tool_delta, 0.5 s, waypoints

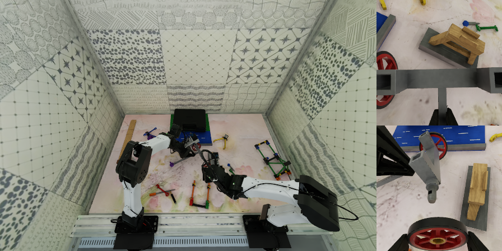R 101 775 343, -29 64 72, 96 20 21, 59. L 22 802 443, 74 67 -5, 28 -37 -88, 8. Camera 877, -1 77 64, 100 1 0

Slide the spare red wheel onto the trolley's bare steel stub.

R522494499502509504459 L500501500500500500492
